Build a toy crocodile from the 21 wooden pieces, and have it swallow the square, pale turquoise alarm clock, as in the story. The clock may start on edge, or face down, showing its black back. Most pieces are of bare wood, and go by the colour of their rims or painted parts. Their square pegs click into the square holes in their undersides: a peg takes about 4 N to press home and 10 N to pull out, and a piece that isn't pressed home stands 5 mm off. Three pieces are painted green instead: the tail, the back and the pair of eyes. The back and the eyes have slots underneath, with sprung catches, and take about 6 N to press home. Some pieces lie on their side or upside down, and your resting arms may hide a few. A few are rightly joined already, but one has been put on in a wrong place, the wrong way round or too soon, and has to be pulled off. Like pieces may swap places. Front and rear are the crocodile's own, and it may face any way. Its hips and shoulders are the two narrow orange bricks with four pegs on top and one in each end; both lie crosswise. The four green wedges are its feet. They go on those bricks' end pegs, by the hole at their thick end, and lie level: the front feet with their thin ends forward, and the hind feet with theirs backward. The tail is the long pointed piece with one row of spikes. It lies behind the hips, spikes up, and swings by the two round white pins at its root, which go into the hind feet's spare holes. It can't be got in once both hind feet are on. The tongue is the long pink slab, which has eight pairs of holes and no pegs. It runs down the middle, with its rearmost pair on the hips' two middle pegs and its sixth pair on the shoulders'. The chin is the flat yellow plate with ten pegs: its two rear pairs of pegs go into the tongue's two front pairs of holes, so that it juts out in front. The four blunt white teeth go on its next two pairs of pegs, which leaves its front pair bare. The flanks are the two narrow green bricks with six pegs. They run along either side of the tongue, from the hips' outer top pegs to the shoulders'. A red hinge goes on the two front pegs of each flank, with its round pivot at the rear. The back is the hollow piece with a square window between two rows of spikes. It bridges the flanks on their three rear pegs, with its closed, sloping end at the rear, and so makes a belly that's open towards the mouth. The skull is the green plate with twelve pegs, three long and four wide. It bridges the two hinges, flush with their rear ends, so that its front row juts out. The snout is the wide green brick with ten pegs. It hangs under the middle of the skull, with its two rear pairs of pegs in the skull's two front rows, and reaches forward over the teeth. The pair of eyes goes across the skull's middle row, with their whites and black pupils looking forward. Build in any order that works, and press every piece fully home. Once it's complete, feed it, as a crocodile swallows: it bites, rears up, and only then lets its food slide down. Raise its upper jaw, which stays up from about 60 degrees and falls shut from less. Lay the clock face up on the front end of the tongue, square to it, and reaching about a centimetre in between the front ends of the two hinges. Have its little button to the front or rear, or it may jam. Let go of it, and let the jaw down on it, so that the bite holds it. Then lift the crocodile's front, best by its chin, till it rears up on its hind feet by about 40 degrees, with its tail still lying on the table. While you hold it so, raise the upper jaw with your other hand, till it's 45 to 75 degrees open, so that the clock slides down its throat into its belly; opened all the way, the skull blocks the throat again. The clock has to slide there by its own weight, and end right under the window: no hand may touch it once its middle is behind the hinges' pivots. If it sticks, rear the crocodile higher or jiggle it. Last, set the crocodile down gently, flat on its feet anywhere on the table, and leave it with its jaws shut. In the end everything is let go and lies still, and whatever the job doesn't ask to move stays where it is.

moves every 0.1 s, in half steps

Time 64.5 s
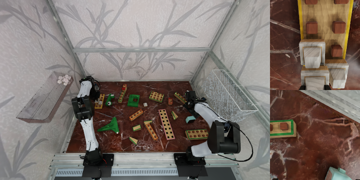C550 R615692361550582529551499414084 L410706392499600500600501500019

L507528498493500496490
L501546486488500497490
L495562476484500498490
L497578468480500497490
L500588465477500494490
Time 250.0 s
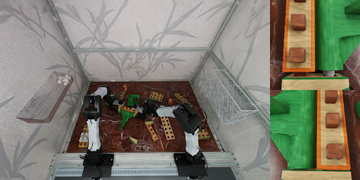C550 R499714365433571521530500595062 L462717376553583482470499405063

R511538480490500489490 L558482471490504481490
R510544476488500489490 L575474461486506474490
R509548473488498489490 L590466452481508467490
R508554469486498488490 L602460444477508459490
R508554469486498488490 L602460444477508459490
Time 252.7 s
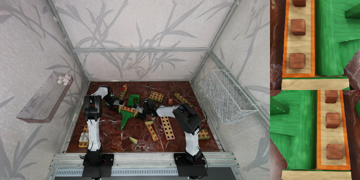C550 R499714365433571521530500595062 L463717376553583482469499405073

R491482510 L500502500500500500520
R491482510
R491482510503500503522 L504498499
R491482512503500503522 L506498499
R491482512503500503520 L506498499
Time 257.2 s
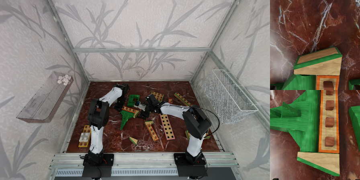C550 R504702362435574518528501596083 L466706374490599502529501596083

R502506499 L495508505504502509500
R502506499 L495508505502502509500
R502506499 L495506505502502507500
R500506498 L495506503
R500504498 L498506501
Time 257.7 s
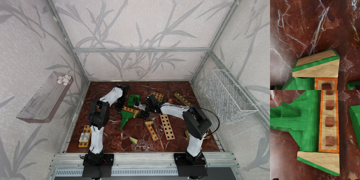C550 R504702362435574518528501596083 L466706375487599504530500595083

R500504498 L498506500
R500504498 L500506498
R500504498 L500506498
L500504498
L500504498
L500504498
L500504498
L500504498
hold
L500504498
L500504498
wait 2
L504514507500500498500
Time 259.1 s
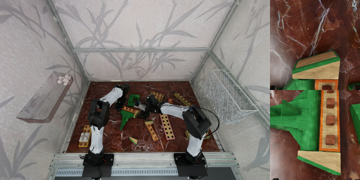C550 R504703362435574518528502596083 L466707375486599504530500595083

L507524514505502497500
L507538514505502497500
L505548512505502497500
L502546509
L500542508503502497500
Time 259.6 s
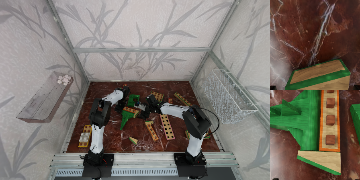C550 R504703362435574518528502596083 L465715375486599504530501595083

L499530506500502498500
L499522504499502498500
L500512502
L500506502
hold
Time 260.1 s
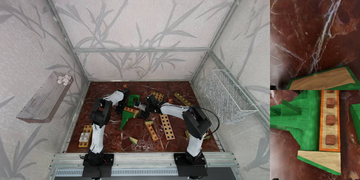C550 R504703362435574518528502596083 L465719375486599503531501595083

hold
hold
L500500502500500498460
L500500502500500498460
L500500502500500500460
L501500502502498499460
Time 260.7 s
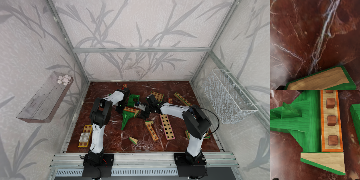C550 R504703362435574518528502596084 L465719375486599503532502595064

L501500502502498499460
L499500504502498499460
hold
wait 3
R516492500
R533486500
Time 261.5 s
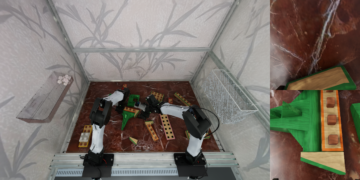C550 R505704362436575518529502596084 L465719375486599503532501595064

R568472490498496500500
R595450482498490500500
R585432490503492505500 L500490498
R562430499506496508500 L500480498
R529454493504494507500 L499464498498508500490
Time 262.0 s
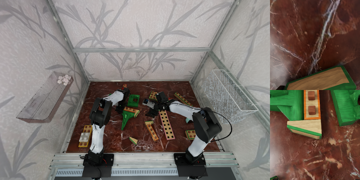C550 R521698364437575521532501595084 L466719375486599503532501595064

R510476484499494504500 L496448499496514499490
R500482482499492504500 L489446502497532497490
R497480485499494504500 L485442504497548495490
R495480486501494506500 L480448505499562494490
R495478486501494506500 L476450505501570494490
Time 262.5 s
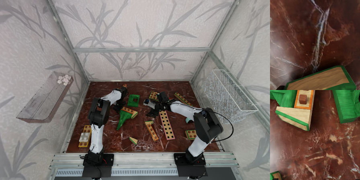C550 R522698363437575519531502595084 L462718375489599501549504587064

R496480491501496506500 L477454503503576495490
R497482495 L478460507505578495490
R497490497 L479462511508580494490
L480462514510582494490
L480460516512582495490
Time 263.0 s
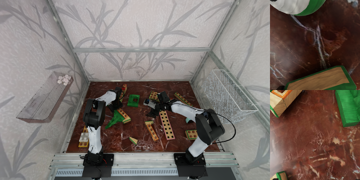C550 R522695362435574518529502596084 L455717374494600503580503560064

L480460516513582497490
L480460516515580497490
L478462515515578499490
L478462515516576500490
L477462517518574500490
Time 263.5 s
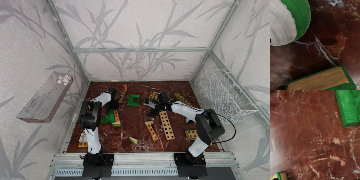C550 R522695362435574518529502596084 L448718373498600507597500523064

L477462517520570503490
L479462520520564503490
L483470519518550502490
L488478518516536502490
L495484511512522501490
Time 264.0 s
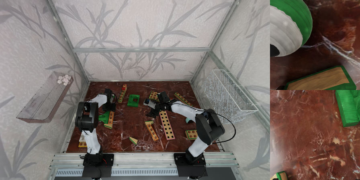C550 R522695362435574518529502596084 L443719373501600510600500495064

L500484508508512500490
L502482507508506502490
L502480507506506501490
L502480507506504501490
L502480507506504501490
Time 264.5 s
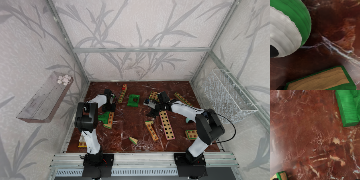C550 R522695362435574518529502596084 L443719373501599511600499494064

L502480507506504501490
L502480507506504501490
L502482507504504501490
L502482507504504501490
L502482507
L502484507
L501488506
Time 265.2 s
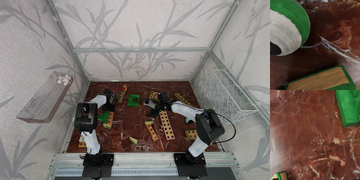C550 R522695362435574518529502596084 L443718373501599513600500492064

L501492506
L501494506
L501496506
L499498504
hold
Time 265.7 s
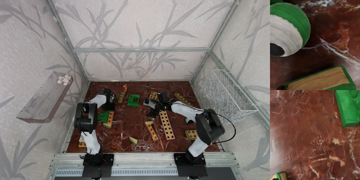C550 R522695362435574518529502596084 L443717374501599514600500492064

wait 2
L501506502
L501508504
L501516504
L500522502
L500524500
L499524498496500499490
L499522496
L499520496
L501520494
L501520494
L501520494
L499520494
L499520494
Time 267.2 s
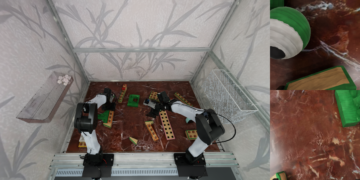C550 R522695362435574518529502596084 L443717374501599514600500492064

L501520496
L501516496
L500508498
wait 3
R514496501 L503508495498500500490
R529490501 L505516489
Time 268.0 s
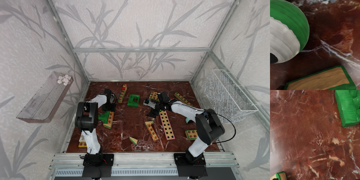C550 R522695362435574519530502596084 L443719374501599512600500491064

R562484482497492497500 L503516486
R590478460490482498500 L499516485496500499490
R611470451488480499500 L499514485496500499522
R616466448487480501500 L499514485496500499522
R607462458489484503500 L501514486496500499520
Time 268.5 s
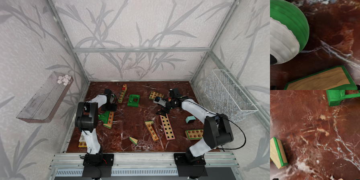C550 R543688363437575519529500596084 L443720374501599512600500491084

R597460466493488504500 L501512486
R571468480495492505500 L500510490
R550476489494498507500 L500510490
R520488486494496507500 L501510488494500499500
R501498480492494506500 L502510484492500500500
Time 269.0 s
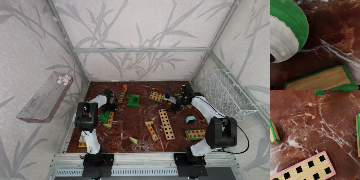C550 R558682365438575523532497595084 L443720373501599513600500491084

R492504475490492508500 L499500477490500500500
R491504477490494508500 L499488469485500501500
R491504479490494508500 L499462471487500501500
R489504479490494508500 L499438469487500501500
R490504483492496506500 L499426485496498499500
